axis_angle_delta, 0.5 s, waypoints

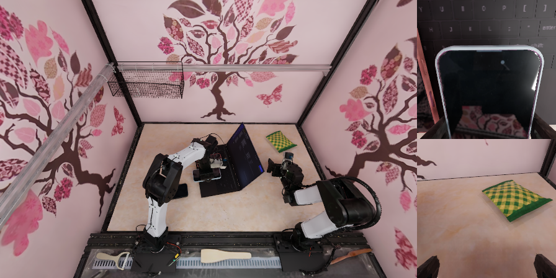R 370 -301 91, 95 -7 -30, -8 -100 -3, 93. L 318 91 56, 0 -12 -99, -99 -16 2, 74. Camera -124 90 870, 64 -1 -77, -1 -100 0

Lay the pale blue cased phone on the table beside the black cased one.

right position: 0.0 0.0 0.0
left position: 1.8 17.0 0.1; rotation: -0.64 -0.77 0.02 1.1; gripper: 5.6
